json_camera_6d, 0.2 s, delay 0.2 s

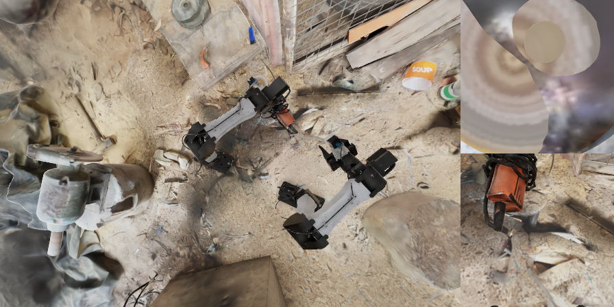R 361 -37 844, -34 -61 72, 77 -62 -17, 50. L 183 -236 988, 35 -25 90, 68 -60 -43, 54. Camera 1118, -21 2 -98
{"right": {"position": [0.361, -0.037, 0.844], "rotation": [-0.546, -0.493, -0.678, 0.767, -0.619, -0.168], "gripper": 0.050}, "left": {"position": [0.183, -0.236, 0.988], "rotation": [-0.646, -0.762, 0.036, 0.678, -0.595, -0.432], "gripper": 0.054}}

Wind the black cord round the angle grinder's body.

{"right": {"position": [0.360, -0.037, 0.843], "rotation": [-0.543, -0.490, -0.681, 0.768, -0.618, -0.168], "gripper": 0.050}, "left": {"position": [0.175, -0.211, 1.016], "rotation": [-0.663, -0.748, 0.006, 0.705, -0.628, -0.330], "gripper": 0.014}}
